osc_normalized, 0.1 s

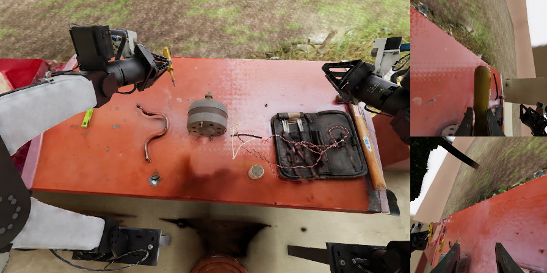R 424 -199 170, 77 57 -29, 17 -61 -77, 44. L 443 220 165, 68 -59 -44, 7 -54 84, 15. Camera 33 71 575, 43 6 -90, 7 -100 -4

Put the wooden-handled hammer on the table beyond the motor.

[-0.054, -0.135, -0.062, -0.175, -0.001, -0.051, 0.04, 0.011, 0.169, -0.056, 0.187, 0.057, 0.012, 1.00]
